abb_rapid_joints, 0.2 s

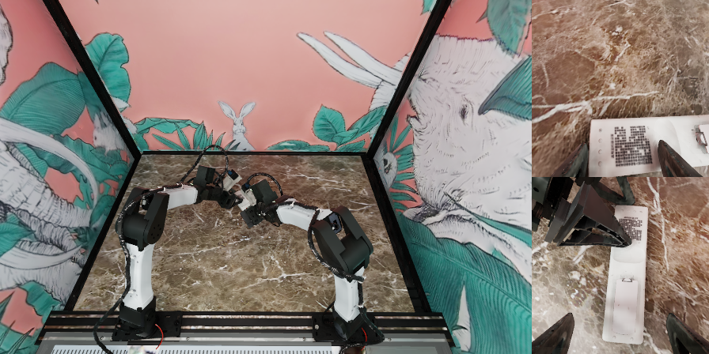R joints 37 110 72 -16 -3 -3, 381 -7 57, 43 39 -81, 66 -75 -1, 86. L joints -20 125 79 -5 33 22, 473 70 27, 35 -68 -65, -80 -57 17, 64. Camera -119 -57 880, 63 0 -77, 1 -100 0
T_ROB_R: MoveAbsJ [37.2,110.0,71.8,-15.7,-2.8,-3.4], vmax, fine, tool0;
T_ROB_R: g_MoveTo 86.2;
T_ROB_L: MoveAbsJ [-20.0,125.2,79.0,-5.0,33.3,22.1], vmax, fine, tool0;
T_ROB_L: g_MoveTo 64.3;

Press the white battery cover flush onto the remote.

T_ROB_R: MoveAbsJ [37.8,110.6,72.3,-12.6,0.7,-0.4], vmax, fine, tool0;
T_ROB_R: g_MoveTo 86.3;
T_ROB_L: g_MoveTo 63.5;
